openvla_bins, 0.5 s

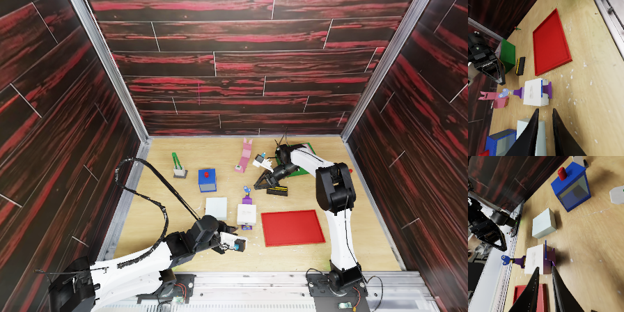R 99 131 908, -83 54 14, 5 -18 98, 21. L 3 281 784, 71 4 70, -6 100 -1, 23. Camera 883, -1 -64 -77

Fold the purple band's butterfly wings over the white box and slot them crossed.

128 129 128 127 128 128 57 129 128 127 128 128 128 60
